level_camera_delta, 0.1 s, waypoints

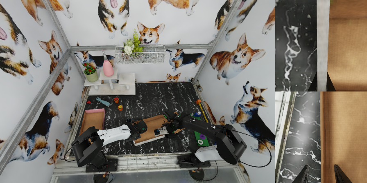R 183 840 287, -38 91 -15, -27 4 96, 43. L -37 859 292, -2 97 23, 96 -5 27, 8. Camera 895, 0 76 65, 100 0 0

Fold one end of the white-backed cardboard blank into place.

R496491503502500504501 L485505498499499507492
